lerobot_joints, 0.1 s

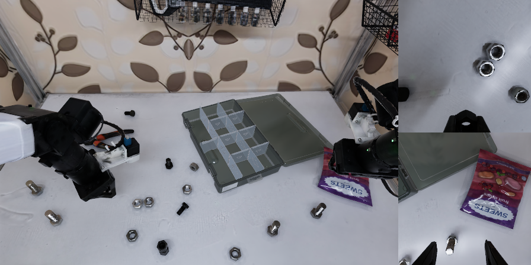R joints -8 74 58 -50 1 0, 296 -345 142, 40 -6 -91, -14 -99 0, 50. L joints -18 92 63 -53 9 35, 288 187 79, 8 -20 -98, -81 -59 5, 20. Camera 10 -13 571, 68 -2 -74, -3 -100 0
{"right_j1.pos": -7.5, "right_j2.pos": 74.4, "right_j3.pos": 58.4, "right_j4.pos": -50.0, "right_j5.pos": 0.7, "right_j6.pos": 0.4, "right_grip.pos": 53, "left_j1.pos": -18.0, "left_j2.pos": 92.3, "left_j3.pos": 63.2, "left_j4.pos": -53.3, "left_j5.pos": 9.1, "left_j6.pos": 35.4, "left_grip.pos": 21}

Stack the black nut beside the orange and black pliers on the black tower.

{"right_j1.pos": -7.5, "right_j2.pos": 74.4, "right_j3.pos": 58.4, "right_j4.pos": -50.0, "right_j5.pos": 0.7, "right_j6.pos": 0.4, "right_grip.pos": 53, "left_j1.pos": -24.0, "left_j2.pos": 87.3, "left_j3.pos": 61.1, "left_j4.pos": -53.1, "left_j5.pos": 6.5, "left_j6.pos": 28.2, "left_grip.pos": 8}
